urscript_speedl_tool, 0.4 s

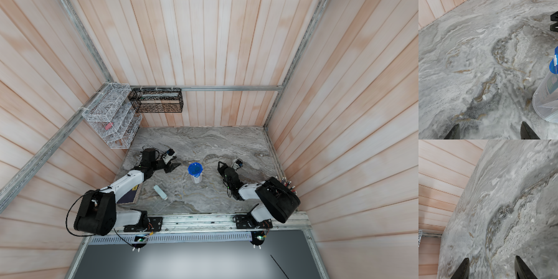R 84 800 441, -26 35 90, 51 84 -19, 42. L -205 753 441, 70 50 51, 55 7 -83, 55. Camera 882, 0 77 64, 100 0 0

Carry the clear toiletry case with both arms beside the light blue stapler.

speedl(in_tool([-0.101, -0.009, -0.013, 0.16, -0.18, 0.47]), a=5) # right
rq_move(143) # right
speedl(in_tool([0.006, 0.072, 0.003, -0.46, -0.14, 0.22]), a=5) # left
rq_move(111) # left
